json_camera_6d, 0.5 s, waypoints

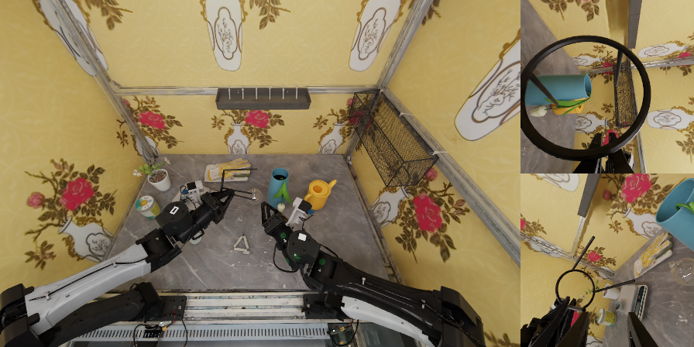R 22 110 605, -45 -66 60, 42 43 79, 34. L -97 64 606, 65 -54 53, 13 -61 -78, 5. Camera 800, -1 -64 -77
{"right": {"position": [0.022, 0.110, 0.605], "rotation": [0.785, -0.613, -0.084, 0.424, 0.434, 0.794], "gripper": 0.034}, "left": {"position": [-0.097, 0.064, 0.606], "rotation": [-0.748, -0.578, 0.326, 0.133, -0.612, -0.780], "gripper": 0.005}}

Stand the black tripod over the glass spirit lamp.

{"right": {"position": [0.138, 0.111, 0.610], "rotation": [0.337, -0.891, -0.303, 0.922, 0.248, 0.298], "gripper": 0.034}, "left": {"position": [-0.091, 0.057, 0.642], "rotation": [-0.420, -0.903, -0.088, 0.767, -0.301, -0.566], "gripper": 0.000}}
